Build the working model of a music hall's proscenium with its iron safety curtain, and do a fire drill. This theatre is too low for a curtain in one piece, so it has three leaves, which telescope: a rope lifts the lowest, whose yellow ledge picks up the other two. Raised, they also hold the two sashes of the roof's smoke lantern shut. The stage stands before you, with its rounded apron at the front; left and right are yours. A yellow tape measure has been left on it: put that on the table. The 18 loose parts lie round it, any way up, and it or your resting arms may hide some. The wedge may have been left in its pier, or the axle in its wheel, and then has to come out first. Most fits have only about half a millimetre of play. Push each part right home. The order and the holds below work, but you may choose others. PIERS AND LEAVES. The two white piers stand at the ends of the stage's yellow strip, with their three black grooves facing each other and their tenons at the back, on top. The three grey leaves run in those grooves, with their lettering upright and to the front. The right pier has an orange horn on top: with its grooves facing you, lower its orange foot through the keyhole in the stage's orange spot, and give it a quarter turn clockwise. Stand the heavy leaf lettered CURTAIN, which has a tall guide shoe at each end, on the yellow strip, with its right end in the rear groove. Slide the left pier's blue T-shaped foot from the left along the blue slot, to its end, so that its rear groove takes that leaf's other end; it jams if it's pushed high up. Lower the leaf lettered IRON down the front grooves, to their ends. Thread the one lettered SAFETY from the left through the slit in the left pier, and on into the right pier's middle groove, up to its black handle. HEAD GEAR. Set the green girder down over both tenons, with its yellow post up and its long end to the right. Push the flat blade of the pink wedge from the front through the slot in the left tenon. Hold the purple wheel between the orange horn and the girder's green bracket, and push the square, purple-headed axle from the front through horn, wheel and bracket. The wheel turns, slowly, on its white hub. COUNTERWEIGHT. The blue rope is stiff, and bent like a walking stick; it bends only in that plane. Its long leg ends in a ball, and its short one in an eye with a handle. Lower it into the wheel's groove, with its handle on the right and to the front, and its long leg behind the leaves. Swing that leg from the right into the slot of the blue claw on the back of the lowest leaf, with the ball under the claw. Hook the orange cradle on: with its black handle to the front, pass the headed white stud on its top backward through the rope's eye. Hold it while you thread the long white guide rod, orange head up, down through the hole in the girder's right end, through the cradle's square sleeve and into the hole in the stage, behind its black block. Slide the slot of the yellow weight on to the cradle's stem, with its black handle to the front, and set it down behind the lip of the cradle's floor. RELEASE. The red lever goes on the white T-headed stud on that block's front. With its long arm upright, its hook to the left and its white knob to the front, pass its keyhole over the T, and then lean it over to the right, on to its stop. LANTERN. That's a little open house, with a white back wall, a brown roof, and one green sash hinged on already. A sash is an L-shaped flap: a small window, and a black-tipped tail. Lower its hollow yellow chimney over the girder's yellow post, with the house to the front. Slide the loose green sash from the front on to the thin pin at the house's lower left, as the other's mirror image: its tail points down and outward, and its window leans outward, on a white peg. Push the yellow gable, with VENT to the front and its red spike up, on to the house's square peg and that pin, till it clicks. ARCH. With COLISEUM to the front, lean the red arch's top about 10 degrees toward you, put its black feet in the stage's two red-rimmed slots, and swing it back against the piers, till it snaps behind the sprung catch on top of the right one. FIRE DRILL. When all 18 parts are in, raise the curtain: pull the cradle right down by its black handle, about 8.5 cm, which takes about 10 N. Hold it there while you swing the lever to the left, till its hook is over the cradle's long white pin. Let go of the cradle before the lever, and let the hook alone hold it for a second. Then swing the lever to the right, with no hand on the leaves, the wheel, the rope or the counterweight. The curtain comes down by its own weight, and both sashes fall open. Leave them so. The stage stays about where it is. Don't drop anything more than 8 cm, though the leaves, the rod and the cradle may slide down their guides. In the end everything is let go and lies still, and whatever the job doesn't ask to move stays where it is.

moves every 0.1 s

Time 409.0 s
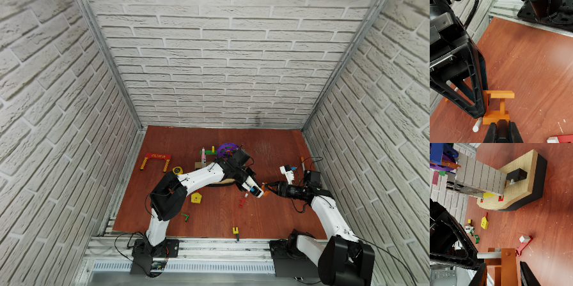C552 R565692337420545541556581520034 L556689333578558478441559445013

R503503501
R502502502
R502501501
hold
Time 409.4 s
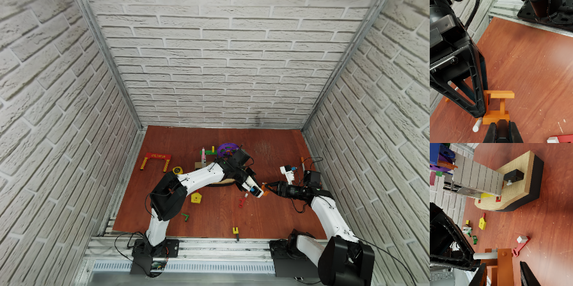C552 R566692337421546542557580520034 L556689333578558478441559445013

hold
hold
R500501500500500500467
R500500499500500500467
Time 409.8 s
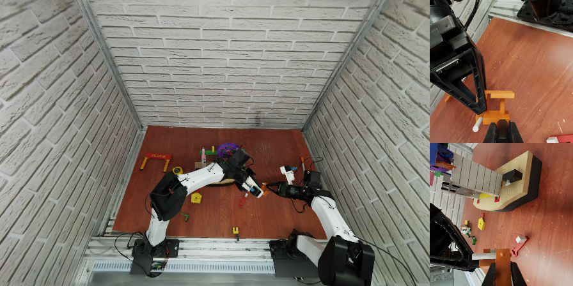C552 R566693337422546542558579520015 L556689333578558478441558445013

R499500500500500500486
R499499499500500500486
R499499499500500500486
hold
hold
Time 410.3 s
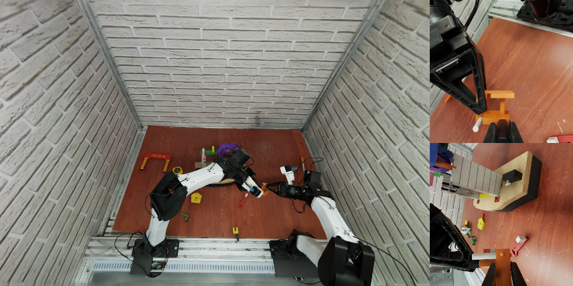C552 R566693337422546542558579519015 L556689333578558477441559445013

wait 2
L500500500499500500514
L500500500499500500510
L500500500500500500508
hold
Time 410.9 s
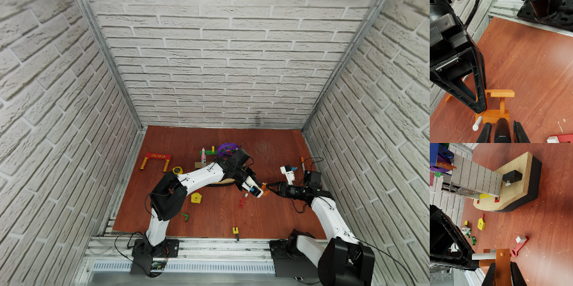C552 R566692337422546542558579520015 L556689333578558478441559445022

hold
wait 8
L489496498499501502500
L477493496498503503500
L467490503500500506500
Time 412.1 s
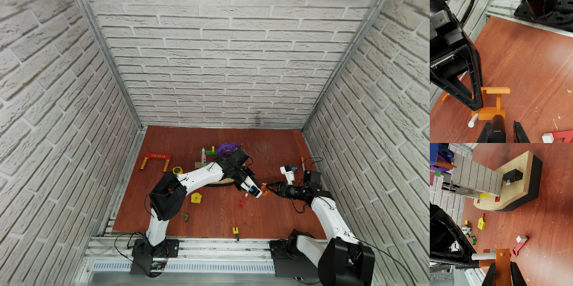C552 R565692337422546542558579520015 L553689333577560477439557444022

L460485509502497508500
L455490505509491516500
L453496501516486524500
R494502498501495498490 L449496491524484530511
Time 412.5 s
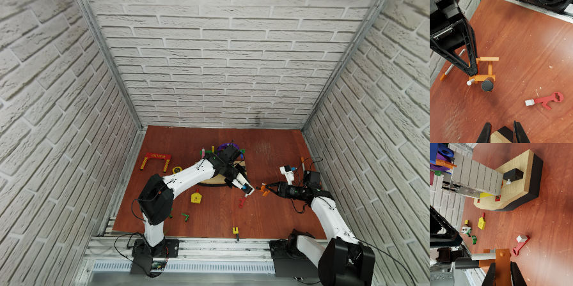C552 R565692337422546542558579519015 L542686336571569487438553443022

R486504495502489496490 L446495486529483534511
R472504490503480494490 L444492481533484534506
R463502488504474492490 L442491481536484534500
R455499488506469491490 L444490479538487531500
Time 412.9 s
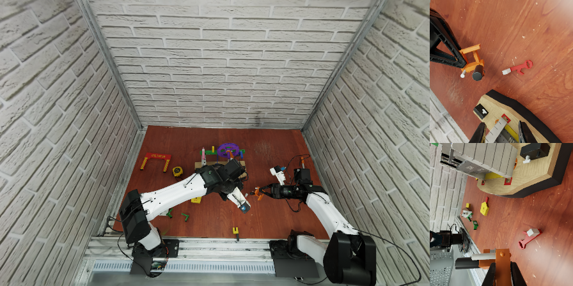C552 R555694333416549523554578531015 L528682325545586522426550454033

R451499487507467491490 L446488478539490529500
R447500485505466492490 L451487475540496526500
R445501484504467493490 L456485474540500523500
R447501485500471494490 L464486474536505518500
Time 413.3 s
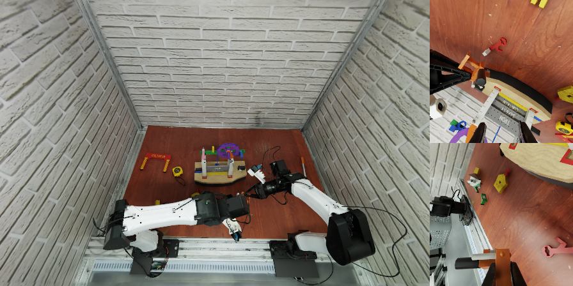C552 R539695328416553495544575550015 L518680312528583548415545473033

R449501486497475495490 L470487476532508515500
R459501491496482496490 L477488482527509511500
R466501494495486497490 L483490486524509508500
R478501497496492497490 L490493490520510505500
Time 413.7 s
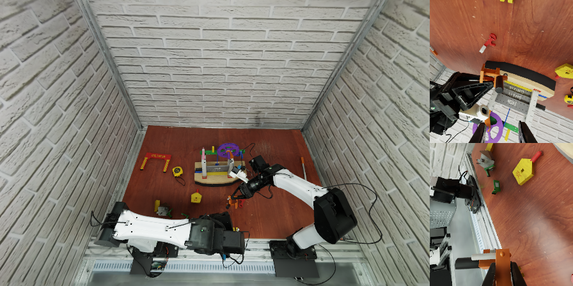C552 R523695324422555471533576556015 L511679300528571565407537500033

R484500499497495498490 L496495491517510503500
R492499499498497499490 L501502501511507501500
R496499500 L505508511506504500500
R498499500 L504510518504500500500
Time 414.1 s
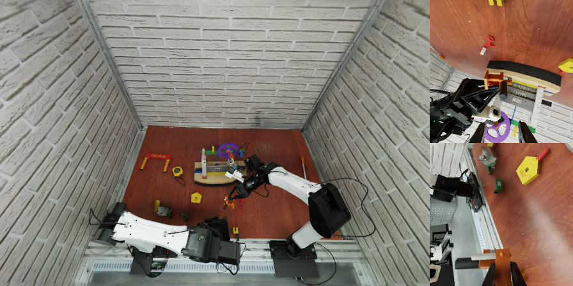C552 R520696324423555468532577555015 L510682299530567568406532510033

R498498500 L502509520504498500500
R498498500 L503503513
R498498500 L503500507
R498498500 L503497504
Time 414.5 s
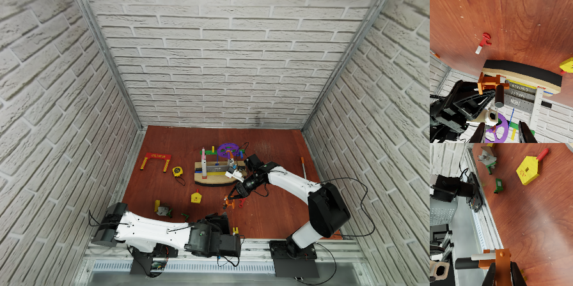C552 R520696324423555468532577555015 L510685303529566569406532509033

L502497503
L501497503
L500497503
L499498503
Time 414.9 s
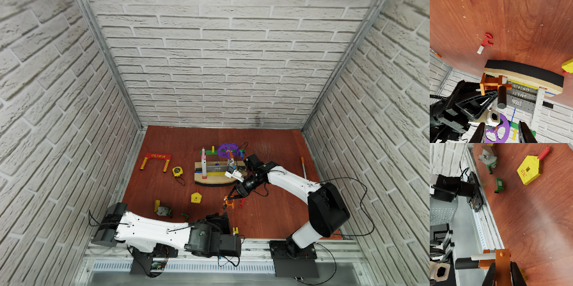C552 R520695324424556467532577555015 L511684303530566569406533509033

L499498503
L499498503
L500497502
L500498501
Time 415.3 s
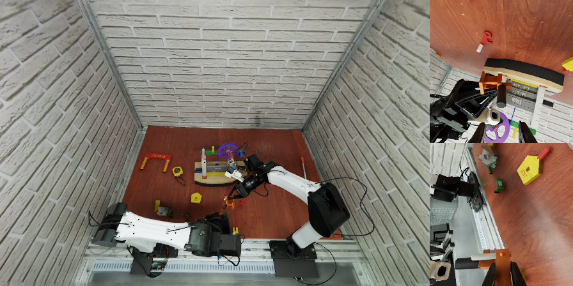C552 R520695324424556467532577555015 L511684303529565570406532509033

hold
hold
hold
L503505506
L506509511499500501500
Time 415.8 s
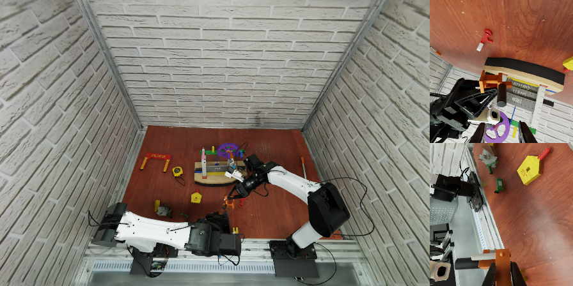C552 R520695324424556467532577555015 L511684305529564571406533509033

L506510511
L508511508
L509513504498503501500
L507514502497503502500
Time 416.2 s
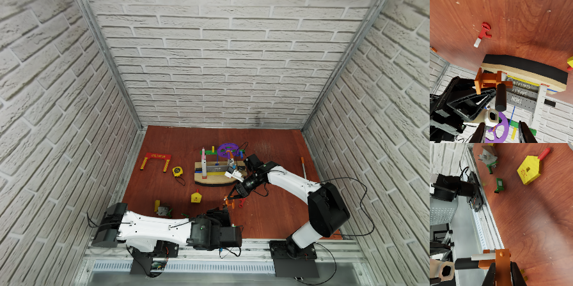C552 R520695324424556467532577555015 L511685309528563572406533508033

L507514501497502502500
L508514501497502502500
L507514500497502502500
L506514501497502502500
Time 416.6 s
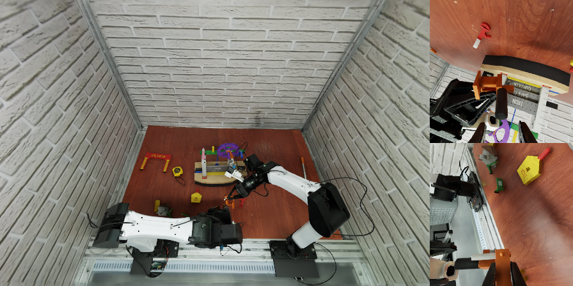C552 R520695324424556467532577555015 L512687310528563572406532508033

L506514501497502501500
L506514501497502501500
L506513500497502502500
L506511498497502502500
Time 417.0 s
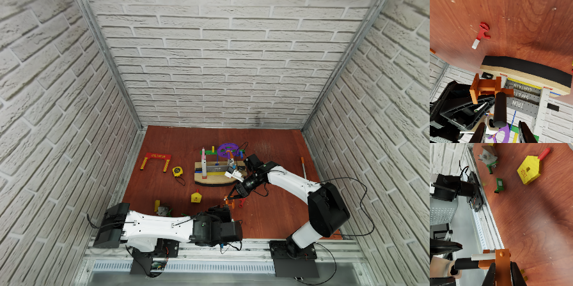C552 R520695324424556467532577555015 L513688312528563572406532509033

L506510497497502502500
L505509497497502501500
L505509497497502501500
L504509497497502501500
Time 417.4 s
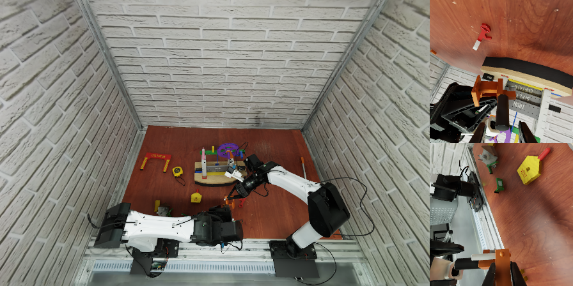C552 R520695324424556467532577555015 L514689312529564572406532509033

L503509497497501501500
L501506498
L501503499
hold
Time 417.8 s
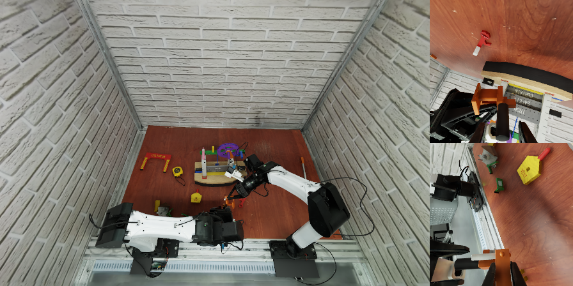C552 R520695324424556467532577555015 L514691311529565570406531509033

hold
hold
L499500500500500500467
L499500500500500500467
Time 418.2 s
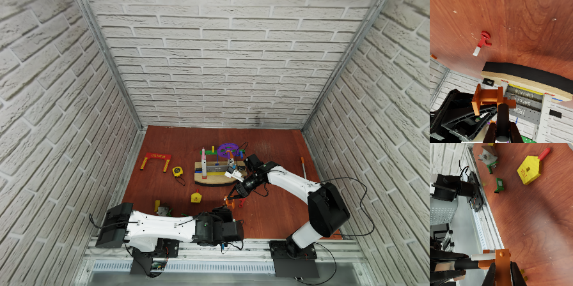C552 R520695324424556467532577555015 L514691311529566570406532509013

L499500500500500500487
L499500500500500500488
L500499500500500500488
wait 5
R500500500500500500514
R500501500500500500510
R500501500500500500508
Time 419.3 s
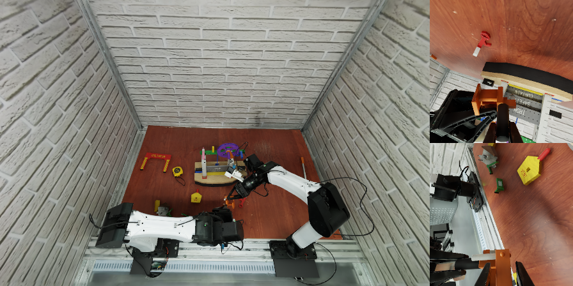C552 R519695324424555467532577555025 L514691311529566570406532509012

hold
hold
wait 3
R514495496498498499500
R527490492496496497500
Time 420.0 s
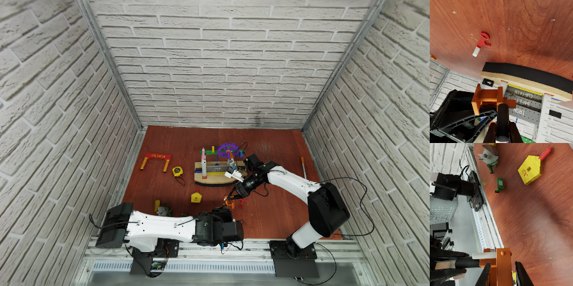C552 R520695324424555467531577556024 L514691311529566570405531509012

R530483501499497499500
R530479513502500502500
R529478523512506507500
R530479530520511511500
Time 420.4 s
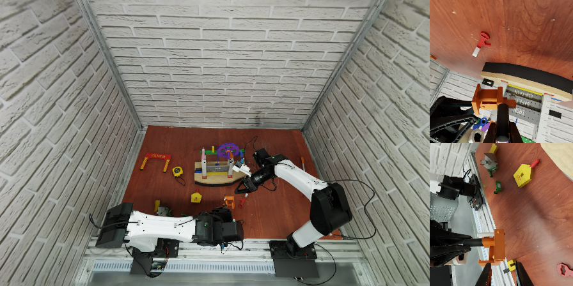C552 R529689330421555472531574559024 L514691311529566570405531509012

R538478529528516512500 L504497502500495493490
R543474528535520514500 L507495504498490486490
R547473525538521512500 L510495506498487481490
R548474525539522510500 L512494509498485478490
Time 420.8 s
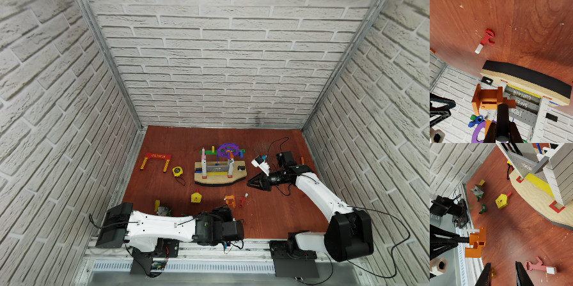C552 R544683337413549508538556573024 L515690312530565570408540502012

R549476523539522507500 L513494510498483476490
R550478521539522504500 L513495512497481474490
R550480518538522500500 L513496513496479472490
R550480516537522498500 L514496514496478470490
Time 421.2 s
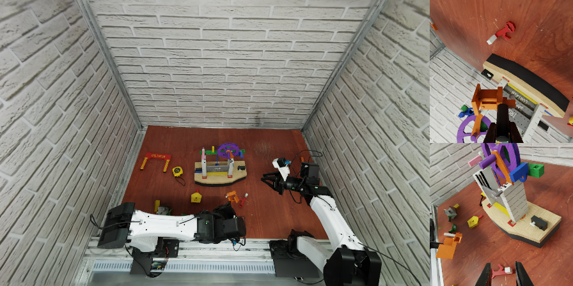C552 R560679342419536546556528578024 L519689314532561572421559485012

R547483513533521495500 L515495514495477467490
R544486510528520494500 L516494515495476464490
R535492506520516495500 L516494516494475461490
R529498503513514496500 L517494517494474459490
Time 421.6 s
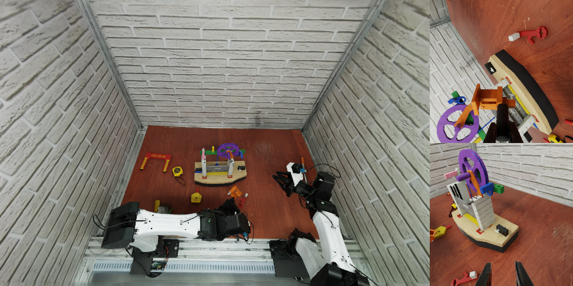C552 R573676345432525569572506569024 L523688318534556576447578466012

R520501502508510498500 L516495517493474458490
R515502501505508499500 L516495517493474457490
R509501501503506500500 L515495517493475456490
R507500501502505500500 L515495518492475455490
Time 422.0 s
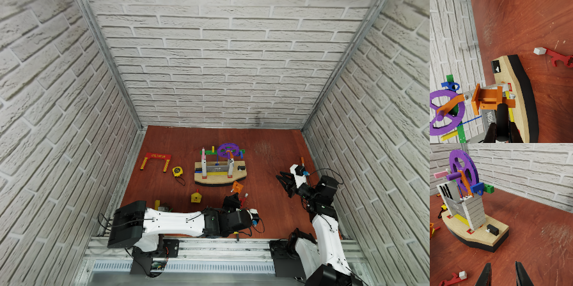C552 R576677345436523573575502566024 L528687323535550580488587451012

R505499501501504500500 L514494518492476455490
R505500501501504500500 L514494517492477455490
R505501501501504500500 L514493516492478454490
R505501501501504500500 L514493516492479454490
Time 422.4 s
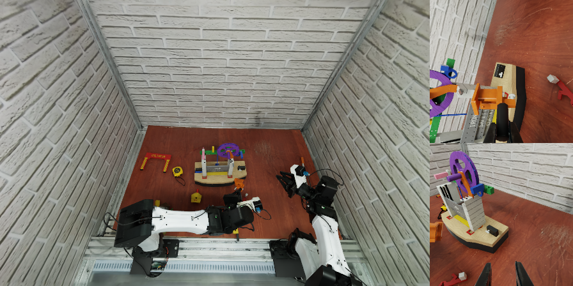C552 R576676345436522574576501565024 L532685328536543583532578445012

R505501501500503500500 L513493516492479453490
R505501501 L512494516492480453490
R503501501 L511494516491481453490
R502501501 L510493516491482453490
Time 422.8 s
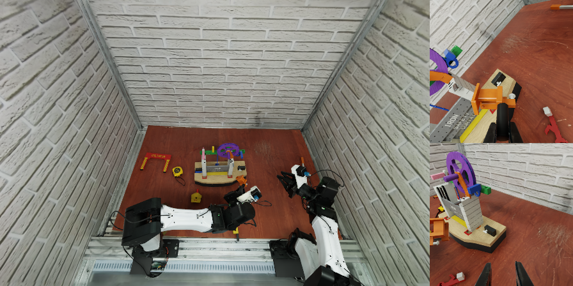C552 R577676345438522575577501564024 L536684332537537585568552448012

L509493515491483452490
L509493515491483452490
L508494514491484452490
L507494514491485452490
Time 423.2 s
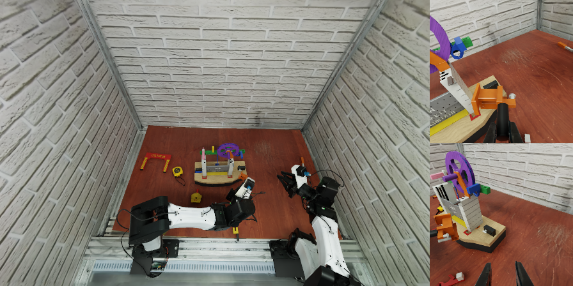C552 R578676345438522575577501563024 L538683337538530588589513457012

L506493514491486452490
L505493514491487452490
L503494514492487452490
L502495513492487452490
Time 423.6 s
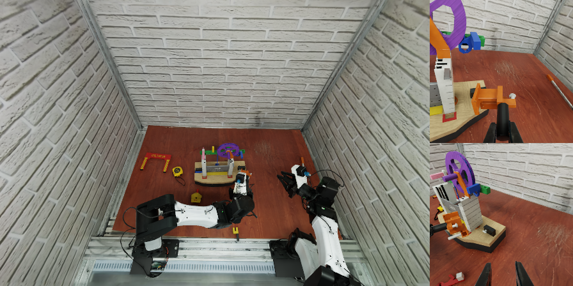C552 R578676345438522575577501563024 L540681341538523590590470469012

L500496513492488453490
L498495513492488453490
L495495513493488454490
L494497512493488455490
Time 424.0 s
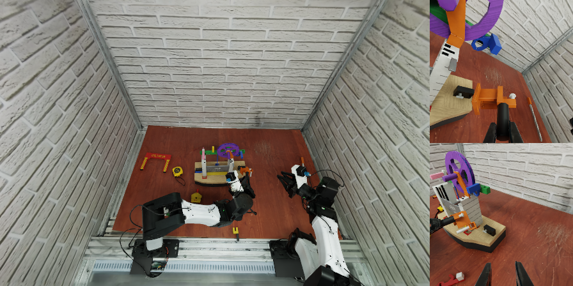C552 R578677345438522575577501563024 L540680345536516592575437481013

L492498511494488458490
L491499511495488460490
L489499511496489463490
L489500511497489464490
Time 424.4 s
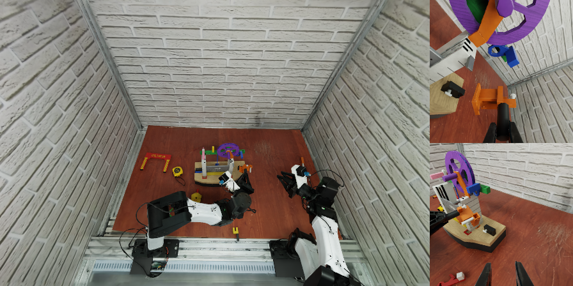C552 R578677345438522575577501563024 L538680349530509595545411494013

L488500511498489467490
L488501510498489470490
L489501510499490472490
L489499510500491474490
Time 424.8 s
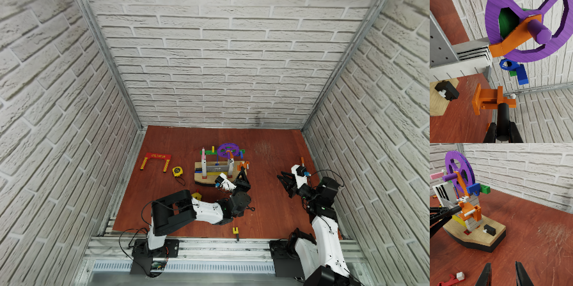C552 R578677345438522575577501563024 L535680352522505597521402500013

L492499510500492477490
L493498510500494480490
L497498512501496485490
L499499515501498490490
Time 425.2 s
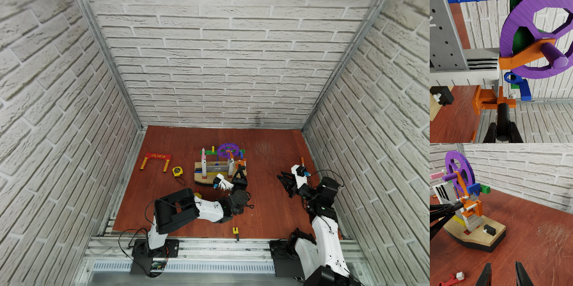C552 R578677345438522575577501563024 L533681355516503599505400502013

L500499518501498494490
L501499518501499496490
L503498512501500497490
L505500505
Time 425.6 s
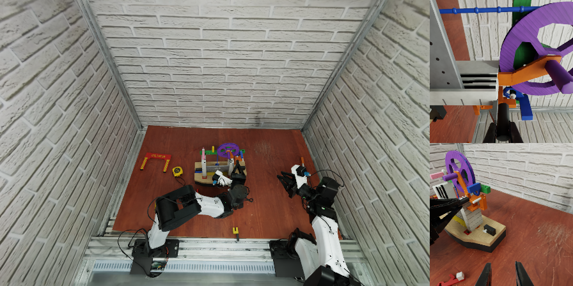C552 R578677345438522575577501563024 L531681361512502599502400502013

L506501501501503499490
L506501500501503499490
L506501500
L506501500
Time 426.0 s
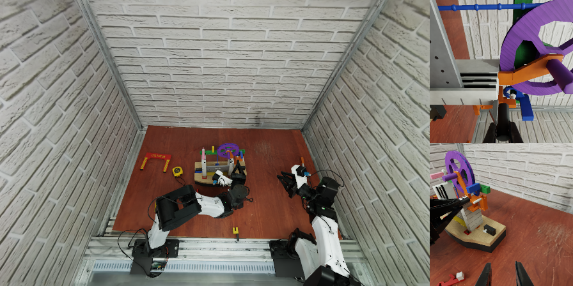C552 R578677345438522575577501563024 L531681361513502599502400502013

L505500500
L503499500
L502497500
L501498500
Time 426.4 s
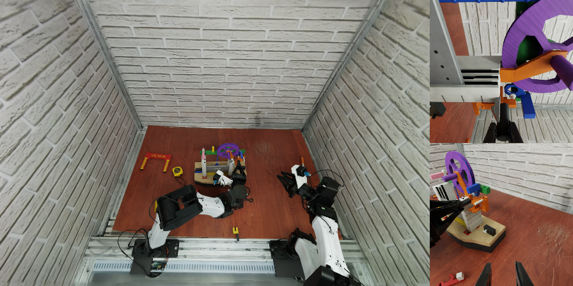C552 R578677345438522575577501563024 L532681361515501599501400501013

hold
hold
hold
hold
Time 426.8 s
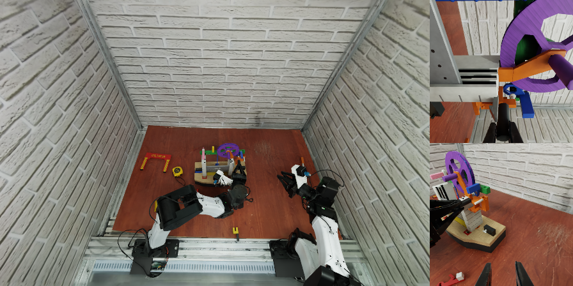C552 R578676345438522575577501563024 L532681361515501599501400501013

L498501502500499499490
L497501505500498498490
L497501505
L498501505
L499500503
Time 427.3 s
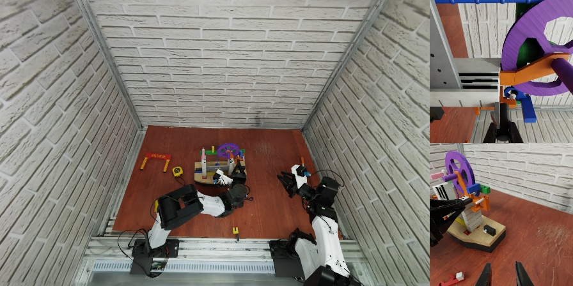C552 R578676345438522575577501563024 L532681362514501599501400501013

L499500503
L499500503
L498501503
L499501503
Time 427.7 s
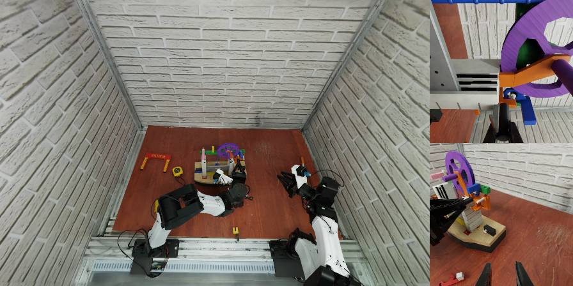C552 R578676345438522575577501563024 L532681363513501599501400501013

L499501503
L500501505
L500500507
L500500506
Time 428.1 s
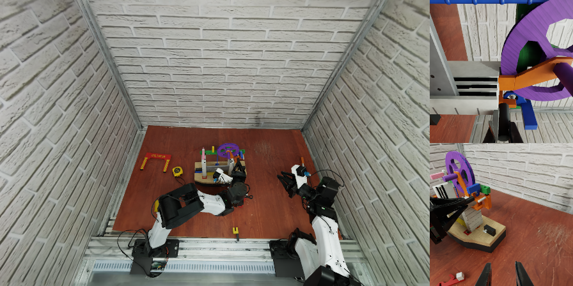C552 R578676345438522575577501563024 L532681364513500599500400500013

L500501504
L500502502
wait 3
L500503500
L500504500500501500490
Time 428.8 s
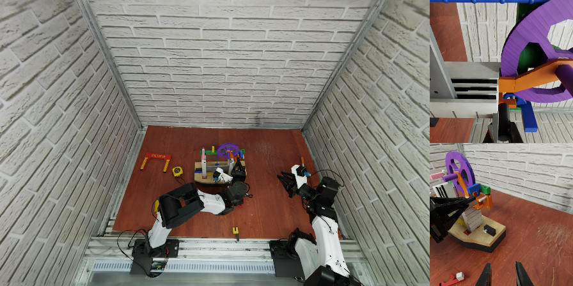C552 R578676345438522575577501563024 L532681365513500599500400500013

L501505498
L501505497500502500490
L498505498
L495505499
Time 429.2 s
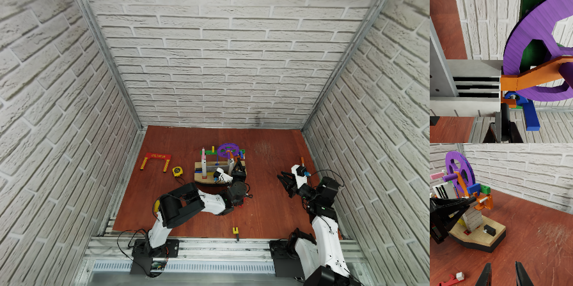C552 R578676345438522575577501563024 L533681365514500599499400500013

L494505499
L494506498
L494505498
L494505498
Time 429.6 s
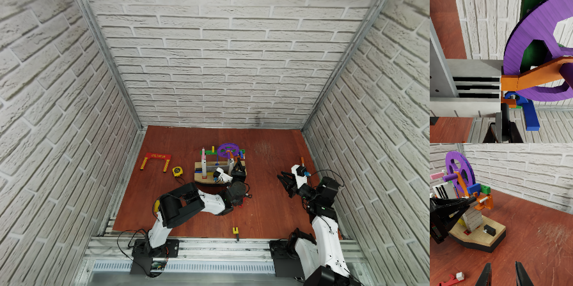C552 R578676345438522575577501563024 L533681365515500599499400500013

L494505498
L494505498
L496503499
L498500499
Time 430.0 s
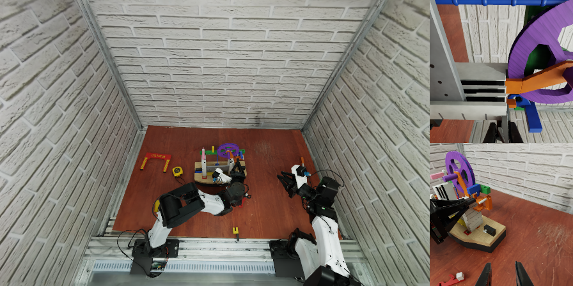C552 R578676345438522575577501563024 L532683364515500599499400500013

hold
hold
hold
hold
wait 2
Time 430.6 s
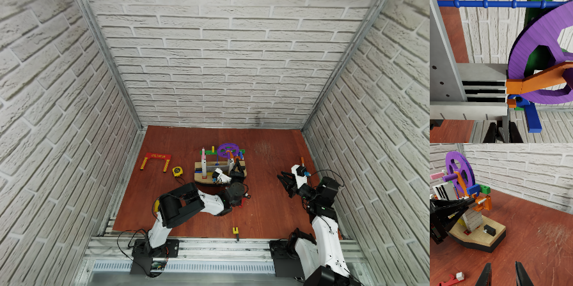C552 R578676345438522575577501563024 L531683364515500599499400500013

hold
hold
hold
hold
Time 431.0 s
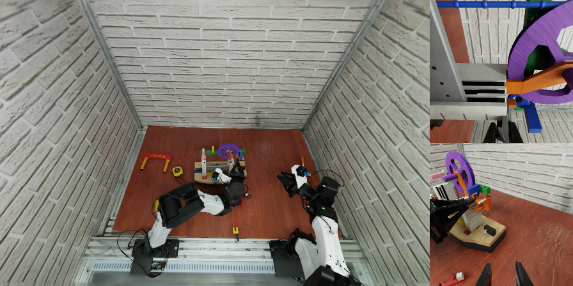C552 R578676345438522575577501563024 L531683364515501599500400501013

R507509504492506501500
R515518509483511502500
R526526515474516503500
R533532519467520503500
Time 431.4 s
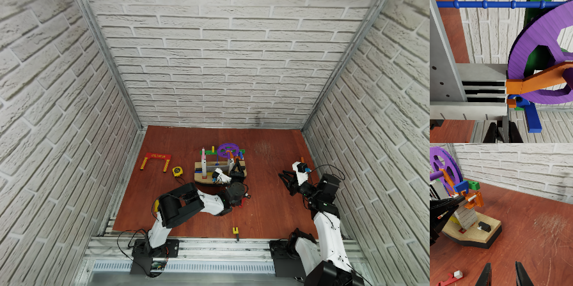C552 R582679348444531576582510556024 L531683364515501599500400501013

R541536521461523502506
R544537521458524501506
R549535522457523498500
R550536521457522496500
